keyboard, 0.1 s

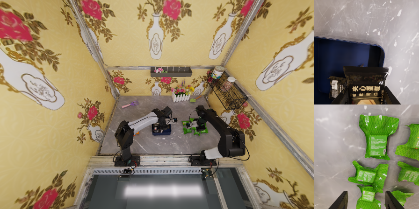R 347 786 374, 1 100 0, -9 0 100, 48. L 62 753 376, 26 96 10, 15 6 -99, 47. Camera 882, -1 77 64, 100 1 0

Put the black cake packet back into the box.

L> d1 f1 w13 j1 x3
